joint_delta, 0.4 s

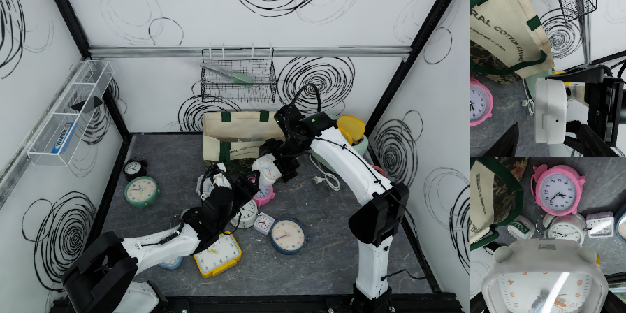R joints 27 116 122 -78 -18 84, 367 -46 228, 11 41 -90, -78 -53 -34, 90. L joints -47 80 38 35 -13 -69, 321 14 239, 82 -56 -12, -12 -38 92, 64. Camera -126 74 886, 64 -1 -77, -1 -100 0

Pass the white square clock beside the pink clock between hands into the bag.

R500500500500500500485 L500526516510488512501
